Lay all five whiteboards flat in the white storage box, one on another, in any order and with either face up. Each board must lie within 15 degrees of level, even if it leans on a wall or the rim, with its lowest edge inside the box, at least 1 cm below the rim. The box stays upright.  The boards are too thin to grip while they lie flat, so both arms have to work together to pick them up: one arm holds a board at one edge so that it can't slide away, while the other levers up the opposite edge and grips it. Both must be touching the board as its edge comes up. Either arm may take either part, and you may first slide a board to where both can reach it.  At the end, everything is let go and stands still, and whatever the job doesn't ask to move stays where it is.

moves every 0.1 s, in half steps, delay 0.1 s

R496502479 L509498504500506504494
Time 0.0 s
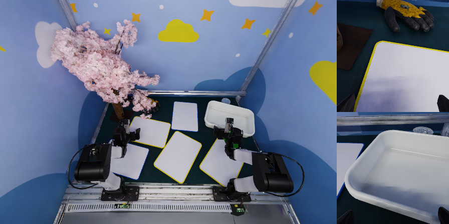C551 R599700379503539592600502495096 L446708380518545588598489486096

R493504456499500503500 L518496509501510511494
R472512442492498511488 L531498516501518520487
R453514441487498518488 L540496524502524526489
R449518454483496520493 L535498524502524526494
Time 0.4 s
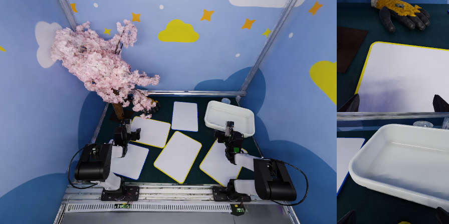C551 R595701371501541591600505497085 L450707381521545587598495479081

R439532473474500525491 L537502524501526529489
R433540492466502527491 L542504523501528533489
R445532502472502524495 L535504520500524527494
R449518524474506520491 L533504519502522526490
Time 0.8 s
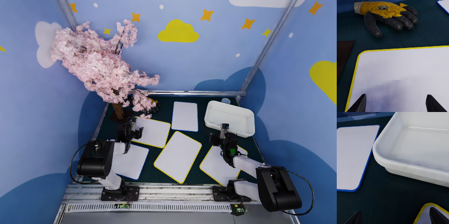C551 R584706368492552585599516500076 L457707385526548584594508466070

R447514537476508519491 L532506517500522527490
R434514546475506517495 L534508518500524527494
R437514553479508516493 L540504520501526529489
R444518556480510513493 L535506520501524529489
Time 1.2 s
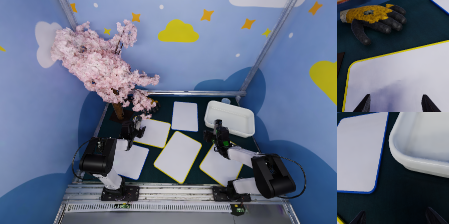C551 R574709374488561578597523497065 L462708387530550581588519456055

R447520559481508512500 L537508519501524529494
R452522563486508507500 L537510519501524529489
R456524568489506506500 L537510519501526529489
R460526570491506505500 L535510520501526529494
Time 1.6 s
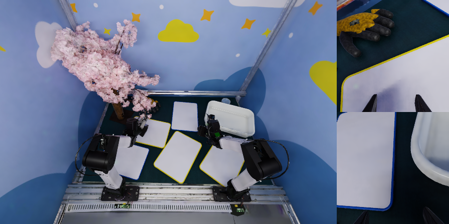C551 R566713384487567573596527493061 L468709390533553578579530446039

R467526567495504503500 L541510522501528531489
R474522563 L549510524501532536490
R483512541 L554512526500536538484
R490502523 L553516524501536540489
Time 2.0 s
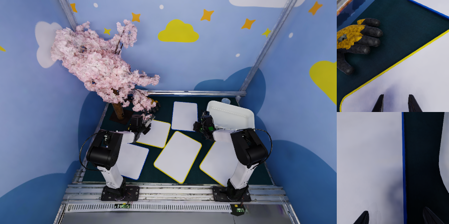C551 R562718394487569571596528491061 L476709395536557574564542436024

R493494513 L551520523500536543485
R494492510 L550524519500536543490
R494492510 L551524521500538543486
R494492510 L549524520500538543491
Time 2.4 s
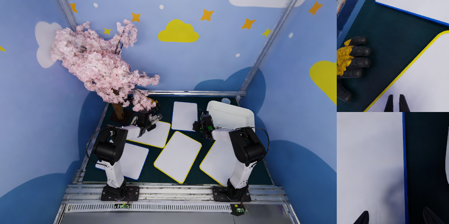C551 R562718394487569571596528490061 L485710399538563568543554427000

R494494510 L549524520499538541500
R497498506 L549526520497536542500
L550528519497536542500
R502504499 L549530517498538544500
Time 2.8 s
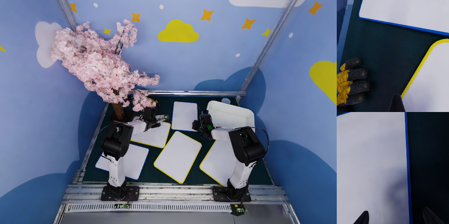C551 R561717395487568572595528490061 L493711404537568563521560423000

L548534513496538545500
L546538514496538545500
L534542509495532539500
L524544503494526532500
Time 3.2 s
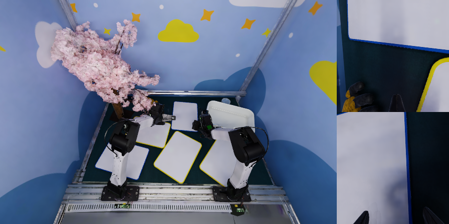C551 R561717395487568572595528490061 L503714409534574558491564423000

L509550495494516523500
L502548495496510513500
L499540494496506509500
L499534494496504505500
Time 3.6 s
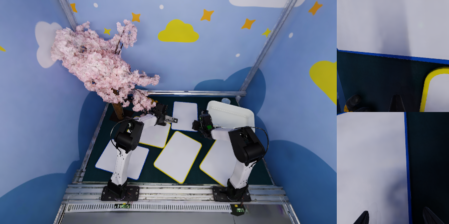C551 R561717395487568572595528490061 L504720409531578554481561423000

L499532494
L498534492495502503500
L497536490495500503500
L496540488493500504500
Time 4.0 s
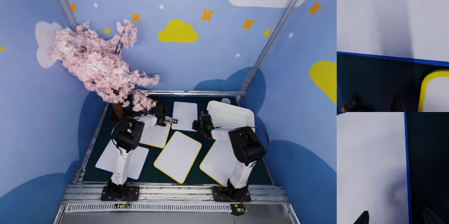C551 R561717395487569572595528490061 L504721409531578554480561423000

L495542487493500504500
L496536488493500504500
L498530488495502503500
L498528488495502503500
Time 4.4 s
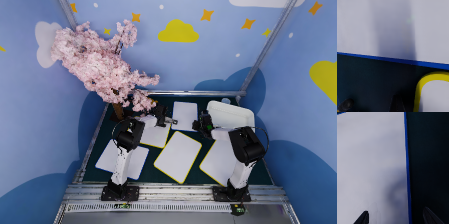C551 R561717395487569572595528490061 L503724409530579554480560423000

L498528488494502501500
L498528488494502501500
L498528488492502502500
L498526488492502502500
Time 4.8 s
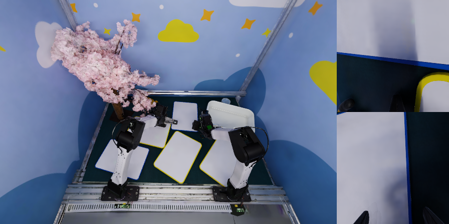C551 R561717395487569572595528490061 L503724409531578554480561423000

L497526486492502502500
L497526486492500502500
L497526486492500502500
L496526484490500503500
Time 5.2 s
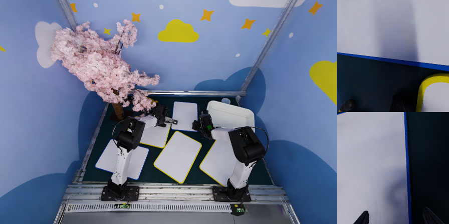C551 R561717395487569572595528490061 L504724409531578555480562424000

L496524484490500503500
L496524484490500503500
L498522483494500501500
L499518485
L498520474494502501500
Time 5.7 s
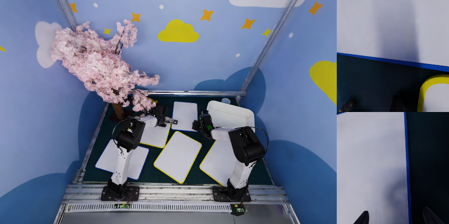C551 R561717395487569572595528490061 L504724410532577556481563425000

L494524463492502502500
L495526451488504502500
L495530439484508504500
L493528427479512507500
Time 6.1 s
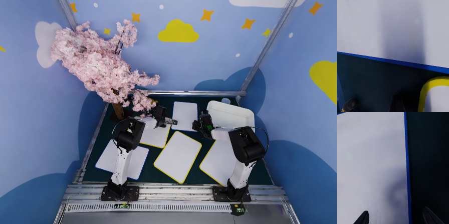C551 R561717395487569572595528490061 L504724410533574559482566427000

L491528419472514508500
L488522403462518513500
L484516391450522517500
L481514390447522519500
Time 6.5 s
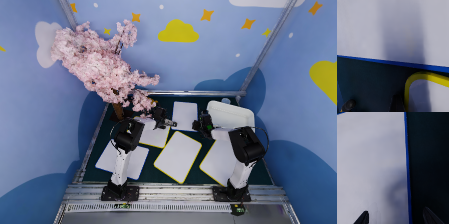C551 R561717395487569572595528490061 L504724404535577553476562425000

L481510395448520518500
L482510414460514514500
L483510428468510512500
L486496456480504508500
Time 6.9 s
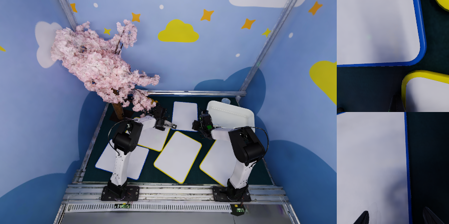C551 R561717395487569572595528490061 L503724397535584540468551420000

L486482478488500506500
L489458483489498506500
L492436489491498505500
L495436494
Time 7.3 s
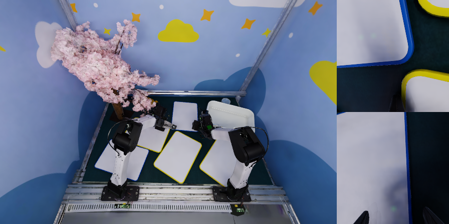C551 R561717395487569572595528490061 L502724395533587536467547418000

L499438503
L502440512507498496500
L505438518511498494500
L507436521512498494500
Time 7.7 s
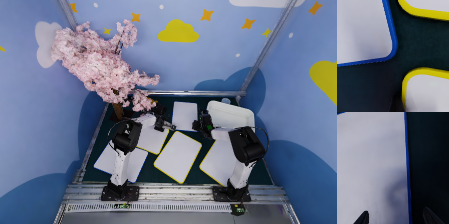C551 R561717395487569572595528490061 L501724392531590530465540415000

L508438520512500494500
L509438522514500493500
L511444521515500494500
L511454521515500494500
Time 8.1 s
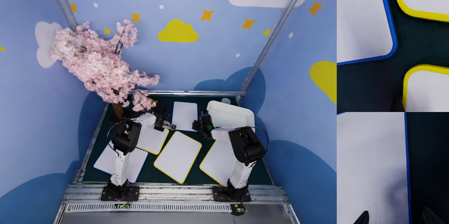C551 R561717395487569572595528490061 L501720392531590531465541416000

L508472516509500495500
L501492511
L501502506
L502504504
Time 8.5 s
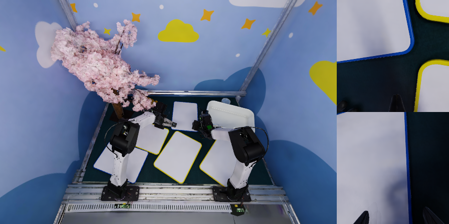C551 R561717395487569572595528490061 L502715394533588534466545417000

L503506501
L501506502
L500506500
L499508498
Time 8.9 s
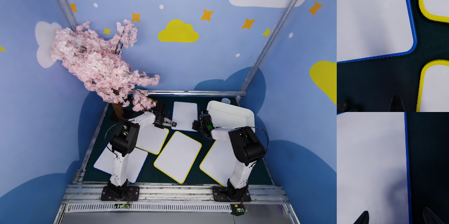C551 R561717395487569572595528490061 L502715395533588535466546418000

L499508498
L499508498
L499508498
L499508498
R500484500504502500500 L500500500496494497514
R498470501509504500500 L500492500495488494506
R501470502520508499500 L502486504493474486506
R499472503532512497500 L503482505490464480500
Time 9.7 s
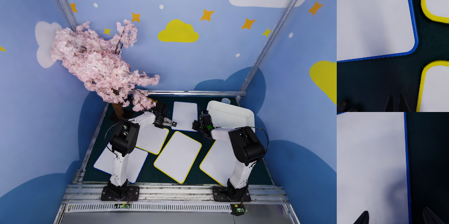C551 R561718395488568572596528490061 L502715395533587535471545416004

R499484507535510498500 L502480508487458475509
R498490517536510499500 L503478510488456472506
R500498525530508500500 L502476512487454471509
R500514518521506501500 L499474516488452468506
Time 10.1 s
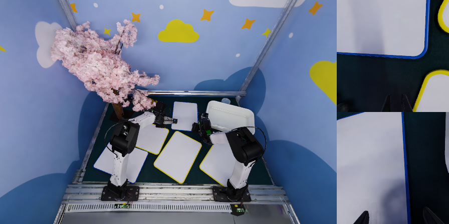C551 R561720394491561579596527490061 L503714395535587536489542410014

R498520510512504501500 L497474515488452468509
R499524503507502501500 L497474515489454470506
R500528496 L497478511492464475500
R501528488 L496478509490464476506
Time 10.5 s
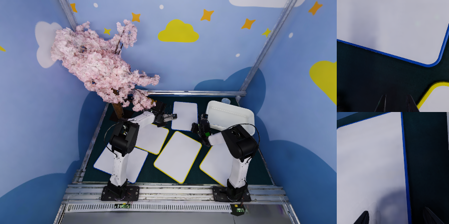C551 R561721397492554584595529490061 L504713397538584538516535408024

R502528486492500497500 L493480508489462474506
R502530483490500498500 L491480509487458471509
R502530483489500497500 L491480509486454469506
R502530483489500497500 L494478510485454467509
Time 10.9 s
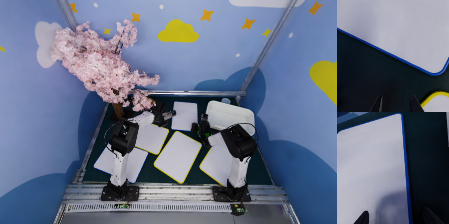C551 R561721397492553584595529491061 L504713398540583539533527410034

R502530483489500497500 L494474510485454467506
R502530483489500497500 L495472512487454466509
R502528483490500498500 L494474510487454466506
R502528483490500498500 L492472511486454464509
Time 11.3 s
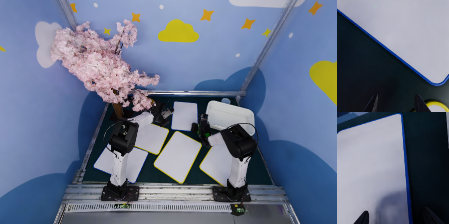C551 R561721397493553585595529490061 L504713400543580541557511418046

R502528483490500498500 L493470513486456464506
R502524486490500498500 L494468514486456464507
R504524487490500498500 L494470514486456464500
R504522487490500498500 L495472512484456465500
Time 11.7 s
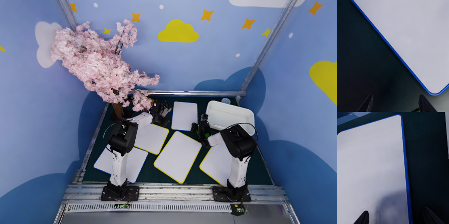C551 R561721397493552585595529490061 L505712401546577543573495432055

R502522487490500498500 L493472513484456465500
R502522487490500498500 L493472513484456465500
R502522487490500498500 L490472512486456464500
R504522487490500498500 L490474512484458465500
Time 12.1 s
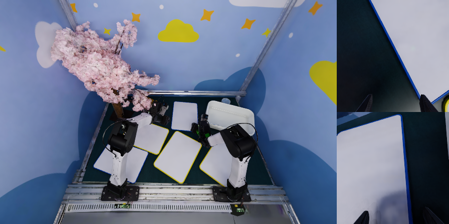C551 R561721397493552585595529490061 L505712402549575545583477449055

R502522487490500498500 L491472514485458463500
R502522487490500498500 L492472515488464468500
R502522487490500498500 L492478511491470473500
R504522487490500498500 L493478508495480482500
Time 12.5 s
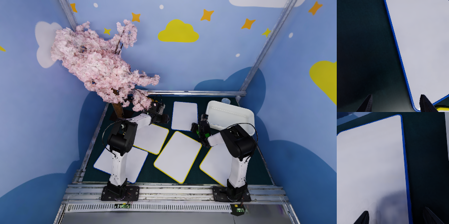C551 R561721397493552585595529490061 L504711403551572547586461467055

R502522487492500497500 L492480506501486488500
R502522487492500497500 L491482505503492494500
R502522487492500497500 L489482506504494495500
R502522487490500498500 L489480506505496497500
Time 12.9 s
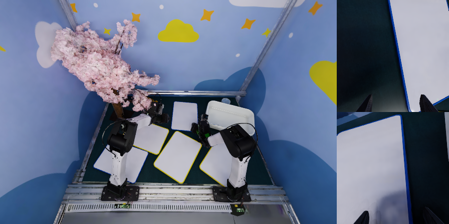C551 R561721397493552585595529490061 L505711403552571548585457471055

R504522487490498498500 L489480506505496497500
R504522487490498498500 L491482505505496497500
R502522487490498498500 L495484503
R504522487490498498500 L499492503
